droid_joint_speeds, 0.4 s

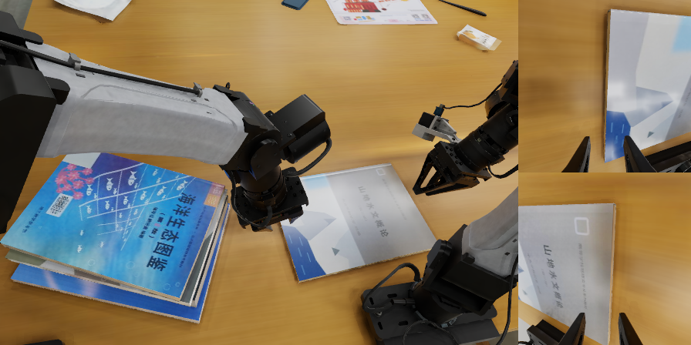R joints -38 97 53 -62 -18 -44, 193 -390 45, -2 41 -91, 6 -91 -41, 33. L joints -66 117 82 -38 8 -72, 162 -107 47, 0 -32 -95, 9 -94 32, 33. Camera -112 28 567, 58 -18 -80, -18 -98 9

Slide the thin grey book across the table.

[0.01, 0.08, -0.07, 0.15, 0.00, 0.01, 0.66, 0.00, 0.06, -0.07, 0.12, 0.01, 0.01, 0.66]
